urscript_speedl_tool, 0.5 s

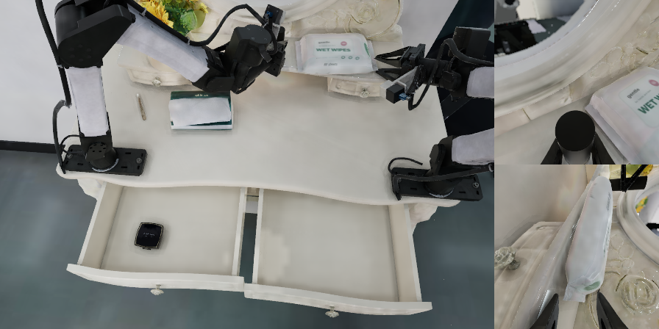R 322 635 622, -77 34 55, -25 -94 24, 34. L 69 602 668, 52 26 81, 84 2 -54, 25. Camera 908, -1 88 48, 100 1 0

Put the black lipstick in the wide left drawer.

speedl(in_tool([0.000, 0.000, 0.000, 0.00, 0.00, 0.00]), a=5) # right
rq_move(157) # right
speedl(in_tool([0.004, 0.000, -0.023, 0.00, 0.00, 0.00]), a=5) # left
rq_move(255) # left
